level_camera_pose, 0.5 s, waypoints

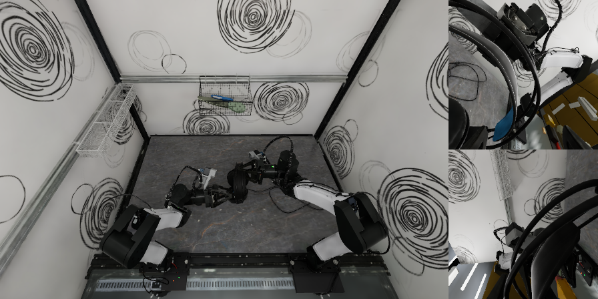R 64 630 417, -100 2 3, 1 99 -11, 29. L 16 665 335, 99 -11 5, -5 -76 -65, 74. Camera 899, 0 76 65, 100 0 0
R516657354400502503501599489029 L504666334599489505495424435074

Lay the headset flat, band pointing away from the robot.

R516657354400502503501599489000 L511663337599487508496425434074
